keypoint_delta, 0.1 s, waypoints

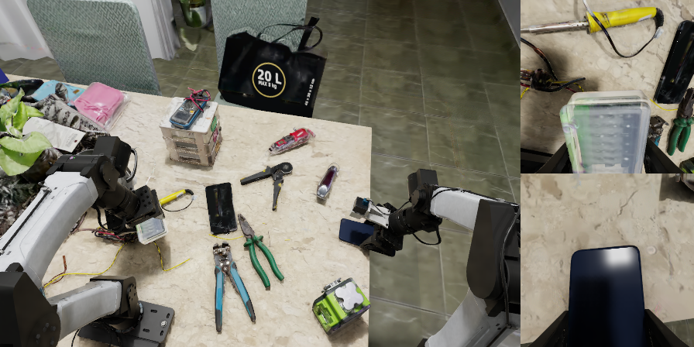R 279 760 371, -48 86 15, 34 2 94, 70. L -261 660 357, 19 97 14, 90 -23 37, 63. Camera 778, 0 80 60, 100 0 0

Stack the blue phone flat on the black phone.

R501493503509499544480495468 L500500499464509486536490517
